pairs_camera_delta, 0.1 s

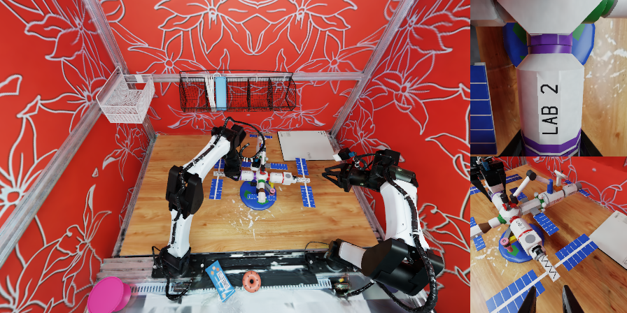R 355 63 734, -67 -10 74, 64 -58 50, 26. L 7 81 852, 21 65 73, -9 76 -65, 48. Camera 863, 1 -64 -77

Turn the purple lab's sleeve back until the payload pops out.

R: position x=+0 y=+0 z=+0 grip=-1 | L: position x=+0 y=+0 z=+0 rotation rx=-0.1 ry=+0.0 rz=-0.1 grip=+16
